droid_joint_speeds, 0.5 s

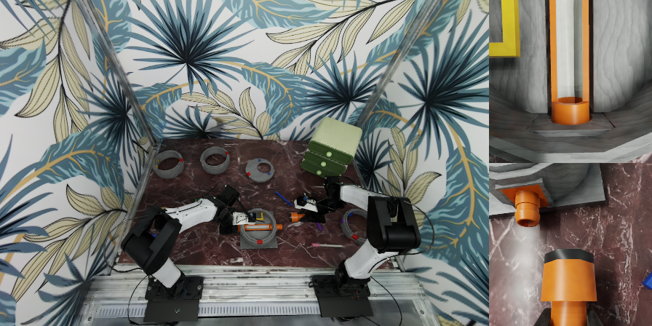R joints -1 98 51 -46 -40 -87, 259 -204 44, -5 64 -77, 99 -6 -11, 24. L joints -36 93 49 -32 15 51, 217 88 29, -1 -34 -94, -100 -1 2, 32. Camera -99 68 890, 61 -2 -79, -1 -100 2

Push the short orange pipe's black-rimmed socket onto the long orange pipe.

[0.03, 0.02, -0.30, 0.33, -0.13, -0.01, 1.00, 0.00, 0.00, 0.00, 0.00, 0.00, 0.00, 1.00]
